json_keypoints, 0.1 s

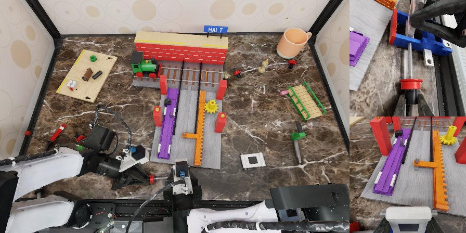R 119 5 61, 85 6 -52, 6 -100 -1, 44. L 106 123 20, -20 -79 -58, -90 -9 43, 16. Camera -3 5 702, 43 3 -90, 1 -100 -3
{"right": {"points": [16.3, -2.1, 123.2, 116.7, 36.9, 61.5, 120.7, -26.6, 60.8]}, "left": {"points": [130.2, 217.2, 90.4, 89.9, 121.2, 28.1, 122.0, 124.4, 12.7]}}

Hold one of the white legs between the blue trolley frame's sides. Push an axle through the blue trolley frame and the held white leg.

{"right": {"points": [16.5, -1.8, 123.5, 117.1, 36.1, 62.1, 121.0, -24.5, 61.2]}, "left": {"points": [131.5, 209.8, 91.6, 92.7, 113.4, 29.2, 122.5, 116.2, 15.1]}}
